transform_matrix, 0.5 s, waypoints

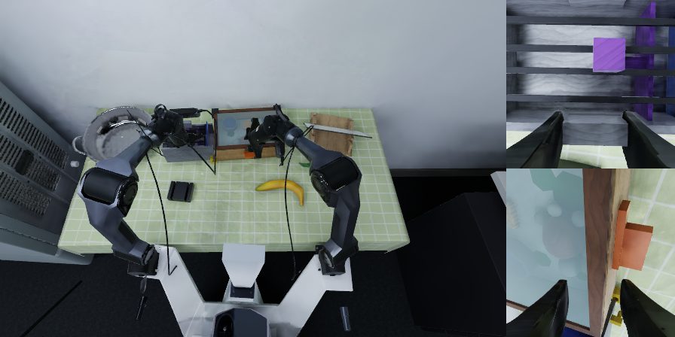R 389 -31 112, 26 39 -89, -95 -8 -31, 35. L 376 199 132, 28 3 -96, 9 -100 0, 40. Camera -142 -29 938, 46 -2 -89, 0 -100 2
right matrix: 0.195 -0.947 0.257 0.389 -0.918 -0.084 0.388 -0.031 -0.345 -0.311 -0.885 0.112; gripper: 0.035
left matrix: 0.957 0.091 0.275 0.376 0.087 -0.996 0.026 0.199 0.276 -0.001 -0.961 0.132; gripper: 0.040

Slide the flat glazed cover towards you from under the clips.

right gripper: 0.036
left matrix: 0.951 0.093 0.293 0.380 0.089 -0.996 0.025 0.197 0.294 0.003 -0.956 0.127; gripper: 0.020
